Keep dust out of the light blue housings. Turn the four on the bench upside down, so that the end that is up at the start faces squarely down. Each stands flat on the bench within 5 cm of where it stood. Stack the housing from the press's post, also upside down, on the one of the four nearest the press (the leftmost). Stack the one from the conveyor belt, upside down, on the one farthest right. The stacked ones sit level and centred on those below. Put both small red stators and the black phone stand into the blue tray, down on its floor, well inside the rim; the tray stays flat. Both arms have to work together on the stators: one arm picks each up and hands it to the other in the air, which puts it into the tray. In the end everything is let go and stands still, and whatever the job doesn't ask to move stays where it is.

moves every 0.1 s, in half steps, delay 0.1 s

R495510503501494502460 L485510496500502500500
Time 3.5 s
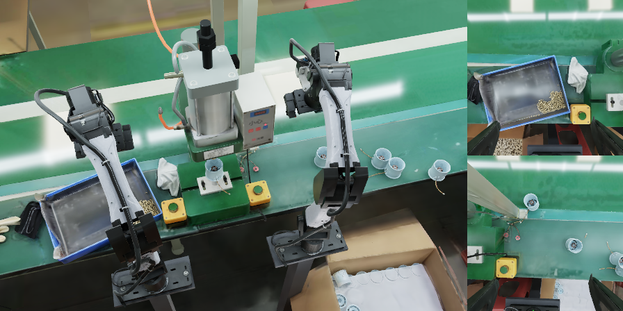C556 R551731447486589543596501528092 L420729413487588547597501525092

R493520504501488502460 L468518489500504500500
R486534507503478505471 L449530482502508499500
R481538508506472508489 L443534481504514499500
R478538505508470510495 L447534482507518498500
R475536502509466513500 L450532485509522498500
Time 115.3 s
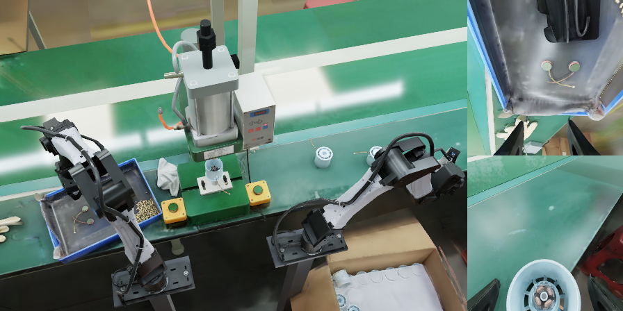C556 R673801445553542574581500442089 L384780407479597488554501416041

R497504497
R496504499
R496504499
R496506499
R496506499
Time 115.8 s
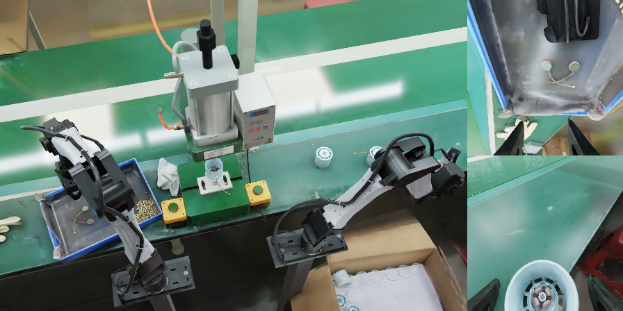C556 R674801445553541574581500442089 L384780407479597488554501416041

R496504499
R496502499
R496502499
hold
hold
hold
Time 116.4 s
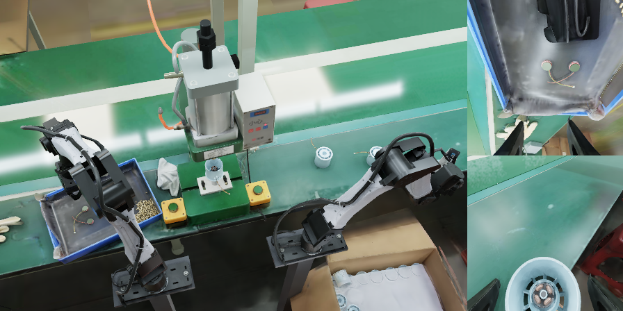C556 R673802445553542574581501442089 L384780407479597488554501416041

hold
R500498500500500500460
R500498500500500500460
R500498500500500500460
R500498500500500500460
R500498500500500500460
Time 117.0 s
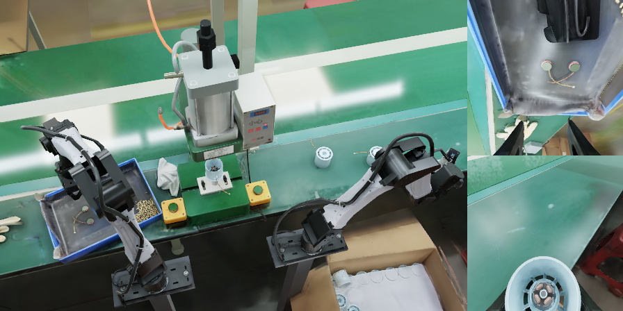C556 R673802445553542574581501441051 L384780407479597488554501416041

R500498500500500500460
hold
R500478500
R500458500
R488438497497506512490
R480422497495514519490
R470406496496522524490
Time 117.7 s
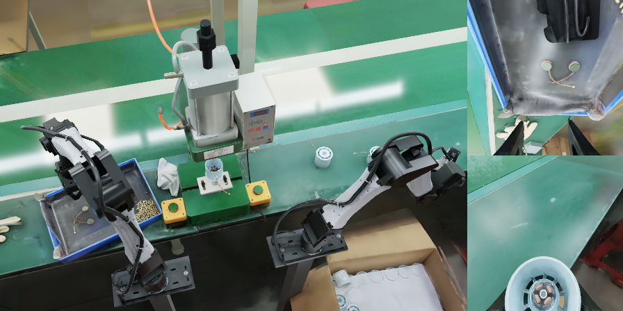C556 R670801444549550571580506440051 L384780407479597488554501416041

R466398497496526522490
R456404493496530524490
R447412488495532526490
R443422487495534526490
R444428485496534524490
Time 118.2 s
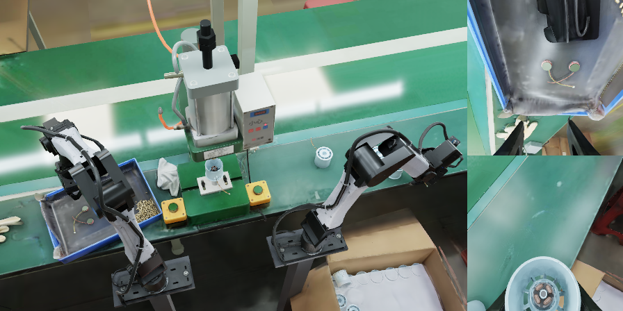C556 R655788442543569558565521427051 L384780407479597488554501416041

R463440490498528514490
R461448490500526515490
R449452489497526518490
R456454493498522514490
R455454497501524513490
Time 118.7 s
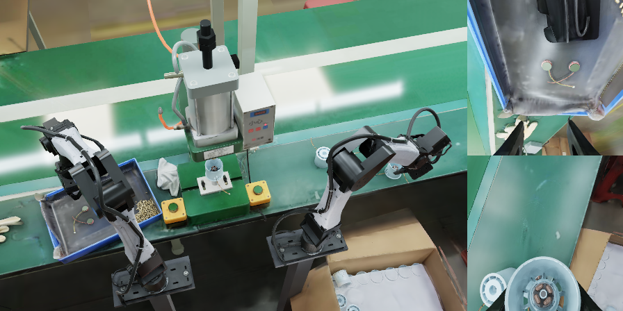C556 R642784439536580548551527418051 L384780407479597488554501416041

R446464494499526518490
R452466495498524516490
R449472497500524515490
R443478495498524516490
R446480494498522516490
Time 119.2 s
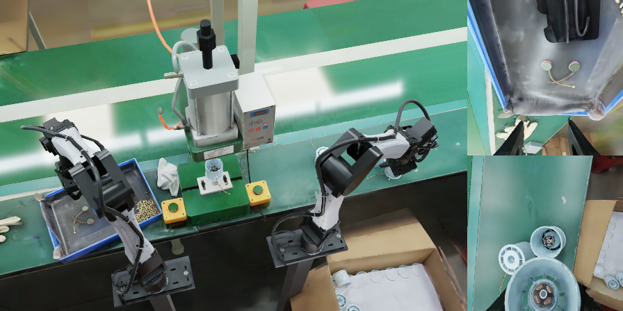C556 R628783438527588540536529411051 L384780407479597488554501416041

R440490492497524520490
R433498488496526522490
R436500491497524520490
R434500491497524520490
R432502492494526523490
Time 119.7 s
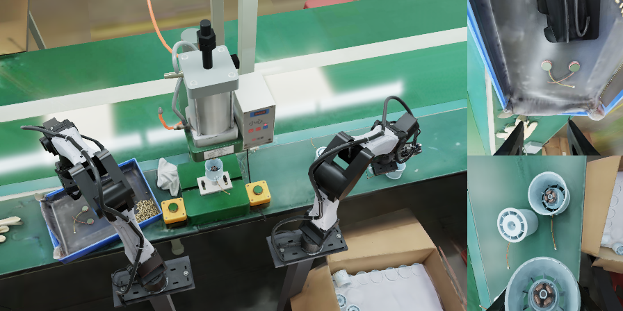C556 R612784436516593532520529406051 L384780407479597488554501416041

R434504491494524521490
R436504493496524522490
R428506491496526524490
R433504495496524522490
R431506496497524526490
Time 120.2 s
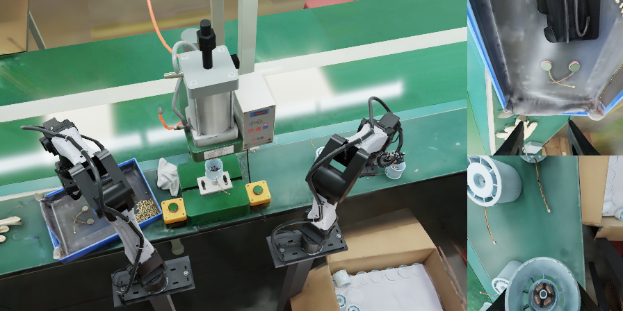C556 R596788433502598522501522402051 L384780407479597488554501416041

R424508497496526530490
R430506498497522526490
R425508501499524529490
R421510500496526532490
R434506499497522528490
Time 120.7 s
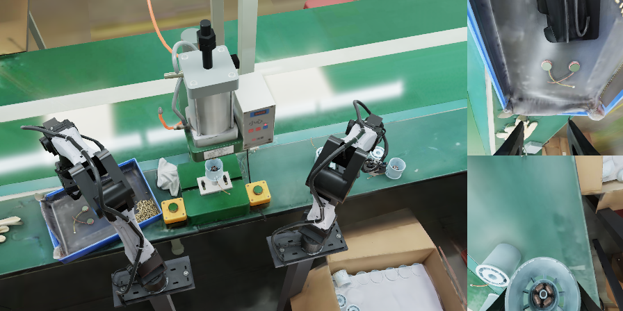C556 R583791432489598517487516402051 L384780407479597488554501416041

R434508501496526532490
R431512503495526534490
R441510503494522530490
R448512507494522530490
R456514509494522530490
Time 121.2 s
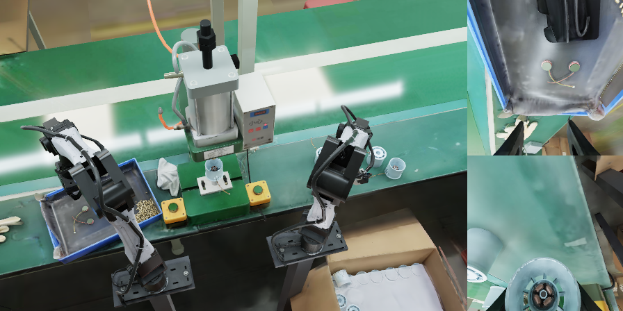C556 R570794432473595515471506405051 L384780407479597488554501416041

R460512504495518528490
R470514504497512520490
R480516507500508515490
R486518505499506510490
R489514501499504510490
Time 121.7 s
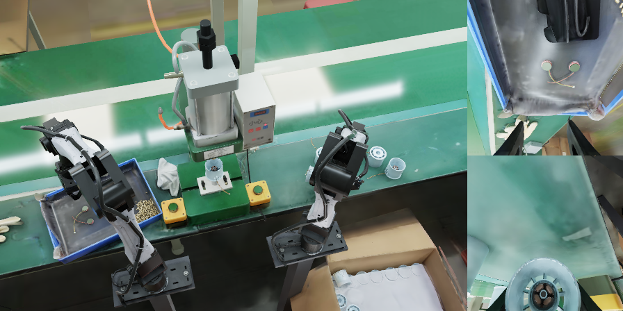C556 R566798432465593515463501407051 L384780407479597488554501416041

R491512502500502506490
R493514502
R493514502
R494512500
R493506502
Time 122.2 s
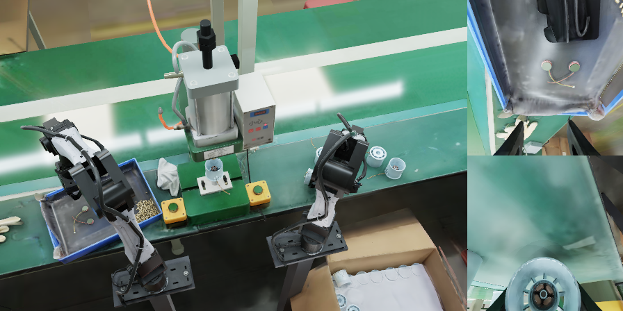C556 R565801432464592515462500408051 L384780407479597488554501416041

R493502502
R495500503
R495500503
R495500503
R495500503
R496500501
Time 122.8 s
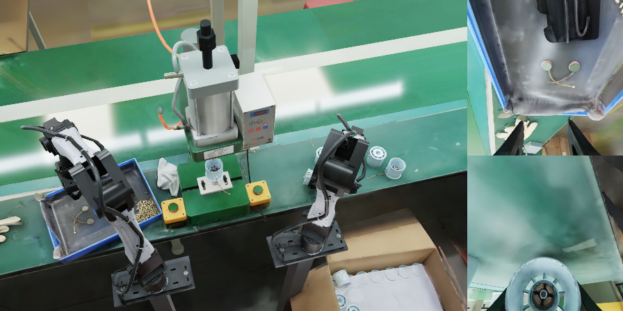C556 R565802432463592515461499408051 L384780407479597488554501416041

hold
hold
hold
hold
R500506500
R500510500
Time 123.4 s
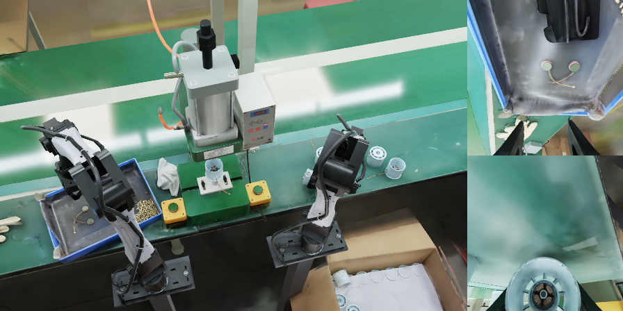C556 R564802432462591515462499408051 L384780407479597488554501416041

R501510498498500501534
R501504498498500501534
R500502500500500500527
hold
hold
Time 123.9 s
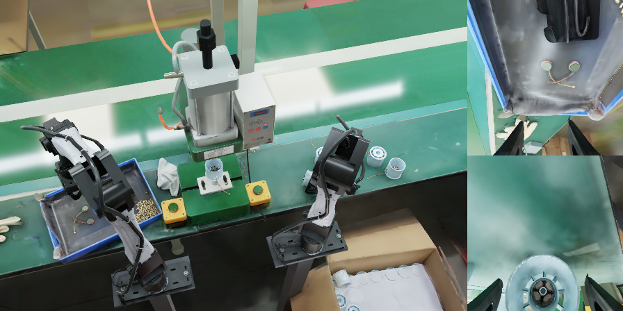C556 R564803432462591515462499408084 L384780407479597488554501416041

hold
hold
R500490500497500495500
R500480500495500488500
R499458504492500477500
R507438514493502465500
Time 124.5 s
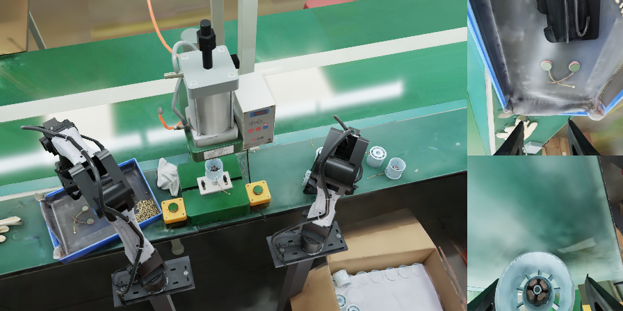C556 R562803431461592511463496407084 L384780407479597488554501416041

R514424524493504455500
R517422523492508450500
R522446518504466453500
R529468516515422460500
R530484510517384467500
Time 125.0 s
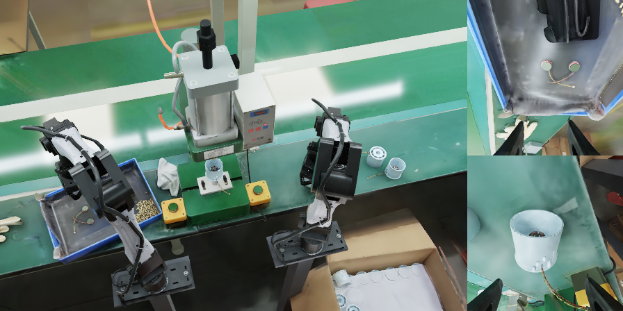C556 R559792432481598503473497404084 L384780407479597488554501416041

R525486509518362470500
R522486512515350473500
R520486511513344474500
R520488511509340475500
R520488511506340477500
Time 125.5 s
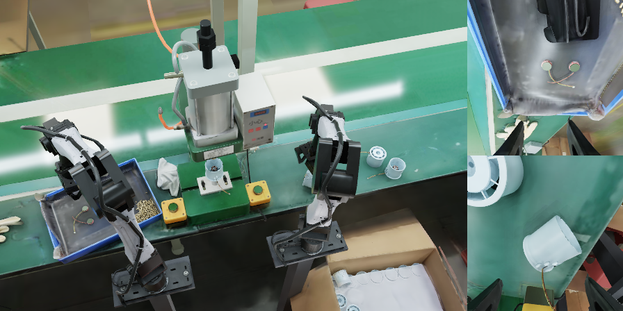C556 R561791432491600500554505416084 L384780407479597488554501416041

R520488511504340478500
R519488513501340480500
R517488513496338482500
R517488513494338484500
R517488513491338485500
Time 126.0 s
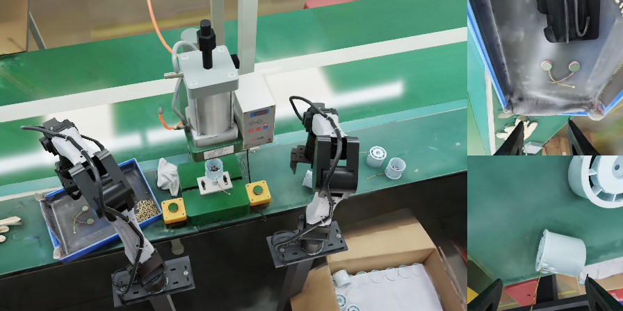C556 R561791432500600496600500498084 L384780407479597488554501416041

R517486513489338487500
R517486515487340488500
R517486515484340490500
R517500513479384478500
R517514513478428467500
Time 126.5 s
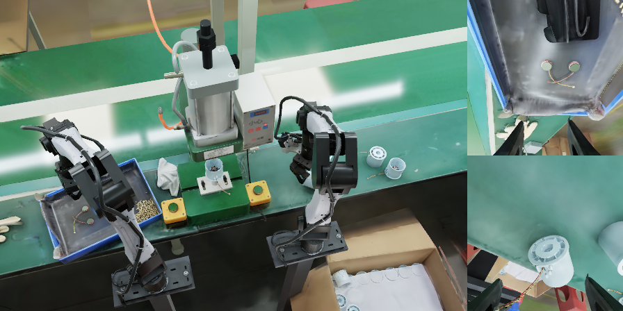C556 R562792432508599492558501581084 L384780407479597488554501416041

R518524511480466458500
R522524512484486452500
R525518515494494461500
R528512518501500473500
R527506515507502483500
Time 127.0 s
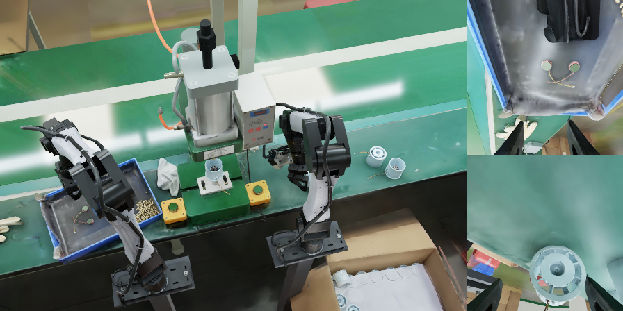C556 R563799431531593481538507592084 L384780407479597488554501416041

R522508510504500486500
R520508503501500490500
R519510497498502491500
R519512497500502492500
R519514497500500492500
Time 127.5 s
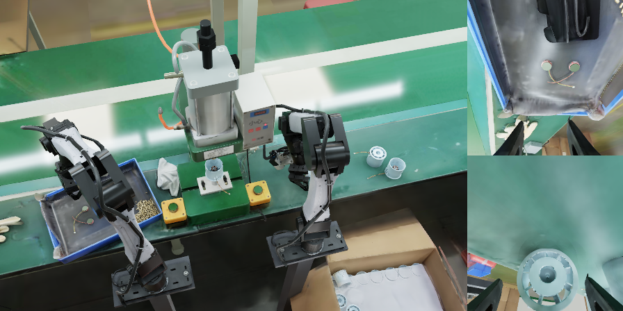C556 R564801432534592483538503593084 L384780407479597488554501416041

R519512497498500493500
R519506497498500493500
R519502499498500493500
R517500498500500494500
R516500500500500494500
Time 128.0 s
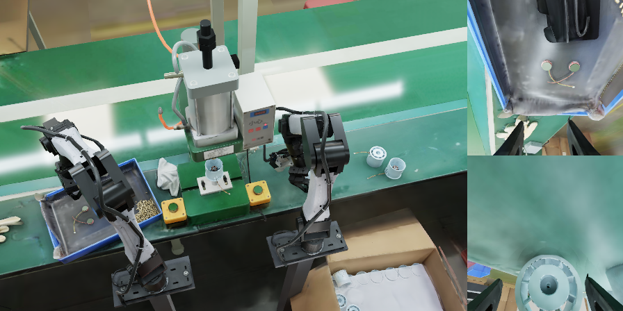C556 R564803432535592483538503593084 L384780407479597488554501416041

R516500500500500494500
R516498500500500494500
R515498500
R508500500
R504500499
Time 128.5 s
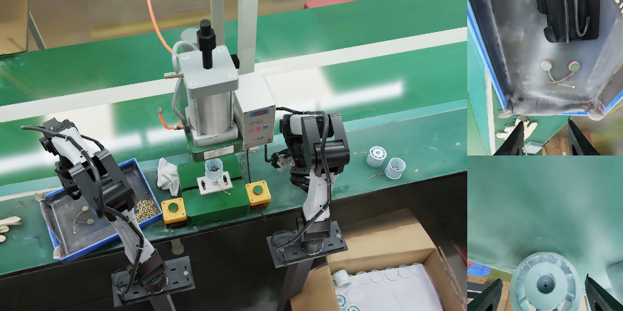C556 R566802432537591483538502592084 L384780407479597488554501416041

hold
hold
hold
R500500500500500500460
R500500500499500502460
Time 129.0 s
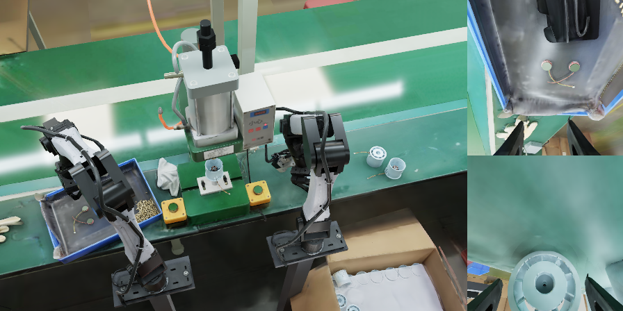C556 R567802432538591483538502593074 L384780407479597488554501416041

R500500500499500502460
R498500499500500500460
R498500499500500500460
R498500499500502500460
R498480499
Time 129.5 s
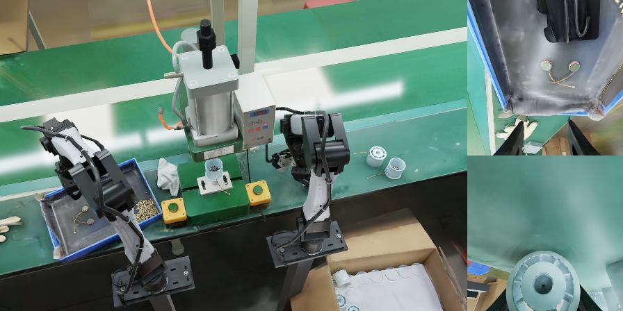C556 R567802432537591483538502593051 L384780407479597488554501416041

R498460501
R514448508514510510490
R529442524534518519490
R551440528543524526490
R558446522540522527490
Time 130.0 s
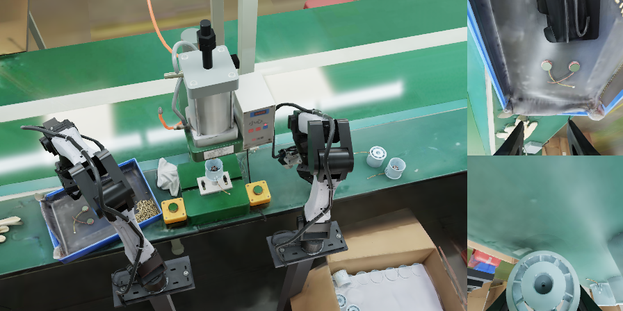C556 R572796431533593485545498589051 L384780407479597488554501416041

R537468510525510523490
R536474512523506523490
R543474518527508524490
R545470518527508522490
R547464527530506520490
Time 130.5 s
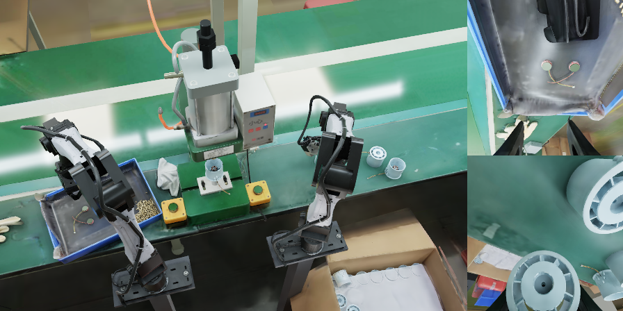C556 R586791432519598498560490579051 L384780407479597488554501416041

R554460537534508521490
R557456544537508518490
R560456547537508518490
R562460545536506520490
R564462546536506520490
